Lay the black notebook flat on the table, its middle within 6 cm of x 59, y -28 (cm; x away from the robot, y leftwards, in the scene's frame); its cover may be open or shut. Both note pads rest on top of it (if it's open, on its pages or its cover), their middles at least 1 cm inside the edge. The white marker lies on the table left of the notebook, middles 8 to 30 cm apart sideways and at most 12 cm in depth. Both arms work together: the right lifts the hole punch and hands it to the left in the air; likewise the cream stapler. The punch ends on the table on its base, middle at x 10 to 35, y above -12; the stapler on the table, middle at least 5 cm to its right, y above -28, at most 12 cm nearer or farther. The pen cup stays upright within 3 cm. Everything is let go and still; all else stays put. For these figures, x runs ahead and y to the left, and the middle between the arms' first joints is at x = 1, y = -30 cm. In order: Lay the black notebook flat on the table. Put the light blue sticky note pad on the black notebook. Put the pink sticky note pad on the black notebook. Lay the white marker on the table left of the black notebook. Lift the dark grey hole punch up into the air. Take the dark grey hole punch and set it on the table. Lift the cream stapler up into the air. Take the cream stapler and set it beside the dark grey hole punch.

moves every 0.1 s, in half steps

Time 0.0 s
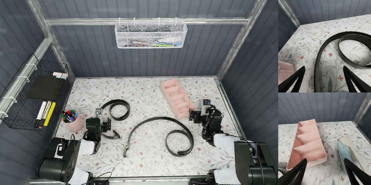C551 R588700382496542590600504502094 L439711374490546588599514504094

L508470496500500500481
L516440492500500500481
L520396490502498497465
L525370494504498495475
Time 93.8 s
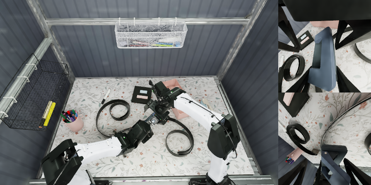C551 R516692363461592506572535440092 L510696353537559572569534436056

R524506508500504493500 L507470510508496493490
R524506508500504493500 L507470510508496493490
R525506510500506493500 L507470510508496493490
R535486510500506493500 L507470510508496493490
R547466511500504493500 L507470510509496492490
R560440511500504493500 L505472509508496493490
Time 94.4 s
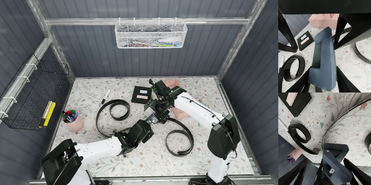C551 R516689364461592507572536441092 L511696354537559572569534436056

R574426509499504492500 L504476508508496493490
R593428504498498486500 L498474503504494488490
R609436496500490480500 L491472498501490483490
R631460490504476468500 L480468487494482472490
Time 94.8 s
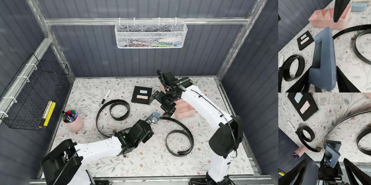C551 R525678368461592510574537444092 L511695353537559572571532437056

R648482488509464459500 L467466477486478462490
R663494489512454451500 L456466469481472455490
R670498495516448447500 L450476464477470455490
R675496496519444446500 L429490468479460461490
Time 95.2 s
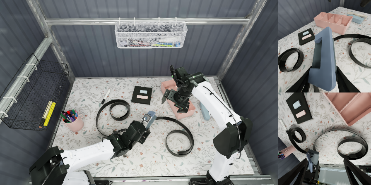C551 R544675370474596511589528463092 L505690350540557572582513444056

R675496496520442445500 L408502472483450469490
R682506496521444446500 L385510479490438480490
R684516500522446449500 L367512489497428490490
R681530511526454457500 L356512493501424496490
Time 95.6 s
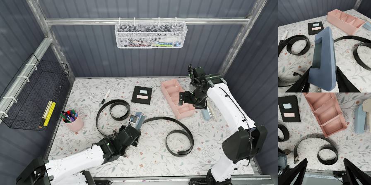C551 R568676371490598519599513489092 L491691346527558577594501467056

R671536523531460466500 L349512493503422500490
R661544533535468474500 L346514490504420501490
R652546541539474482500 L342516489505418504490
R630546544537476488500 L342524482504418505490
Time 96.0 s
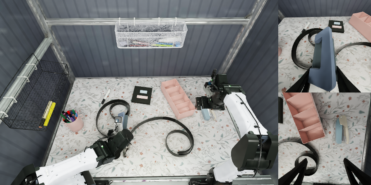C551 R592684374496594533600504501092 L473692345501559581600498501056

R607544545535478491500 L343526475504418508490
R574540542526480492500 L346530465505420509490
R554538534519484495500 L348532459504420511490
R538542529511488496500 L351536451506420512490
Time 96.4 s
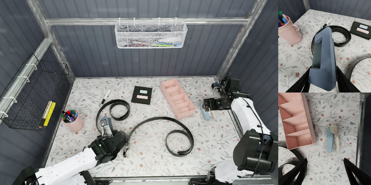C551 R602688379495590544600501509092 L458696343477561576595497532056

R533556523504492498500 L355536446506420515490
R533566516 L357538443504424518490
R533566513497498498500 L357534440503424520490
R529548505 L368530442504434521490
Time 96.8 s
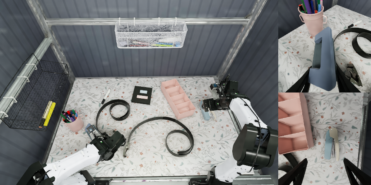C551 R604695385492588547599501515092 L439704337449563559573496568056

R524534498 L384528444503444522490
R522524491494504498500 L413538456503462522490
R521524486493504500500 L434546464502476524490
R521526486493504500500 L454548475502488524490
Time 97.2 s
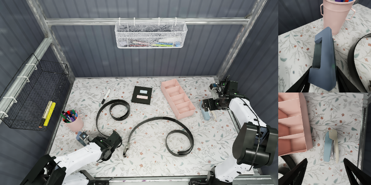C551 R605695386493587548599500516092 L431712332438563547558497581056

R519526485493504500500 L463544482504494521490
R521526483493506500500 L467530487505496519490
R521526483490506500500 L469522488505498519490
R521528483490506500500 L467514487504498521490
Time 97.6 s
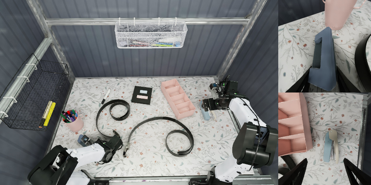C551 R605695386492587549599500516092 L430721332438563546556495582056

R521526483490506500500 L467514484503500522490
R522526481490506500500 L463504482500500523490
R521526483490506500500 L465504476497498520490
R521526483490506500500 L468504473492498517490
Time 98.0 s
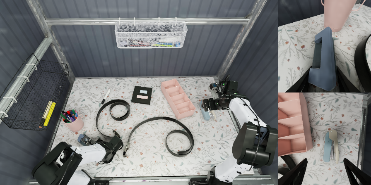C551 R605695386492587549599500516092 L429721334436559549557494582056

R521526483490506500500 L469504471491498515490
R521526483490506500500 L470504470491498515490
R521526483490506500500 L470504470491498515490
R518524483491504498500 L470504470491498515490
